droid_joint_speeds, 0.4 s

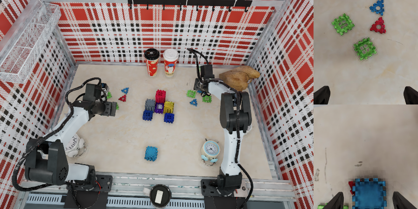R joints 8 127 92 -18 10 15, 557 -254 43, 61 -9 -79, -17 -98 -3, 63. L joints -6 76 51 -31 0 0, 338 266 121, 55 -6 -83, -11 -99 0, 92. Camera -169 -8 942, 54 2 -84, 4 -100 0

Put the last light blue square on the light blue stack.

[0.00, 0.01, -0.01, 0.01, 0.01, 0.01, 0.31, 0.00, 0.00, 0.00, 0.00, 0.00, 0.00, 0.01]
